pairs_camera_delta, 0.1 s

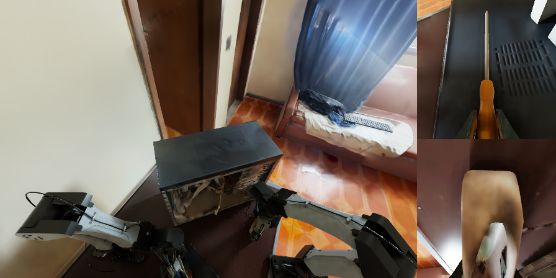R 243 354 733, 4 60 80, -80 -46 38, 34. L -77 493 591, 57 81 15, -73 58 -36, 22. Camera 804, 3 -69 -72

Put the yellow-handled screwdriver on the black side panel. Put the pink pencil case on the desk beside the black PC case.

R: position x=+6 y=+11 z=+3 rotation rx=-1.3 ry=+0.5 rz=-1.4 grip=-6 | L: position x=-12 y=+8 z=+13 rotation rx=+0.3 ry=-2.5 rz=+1.1 grip=-6
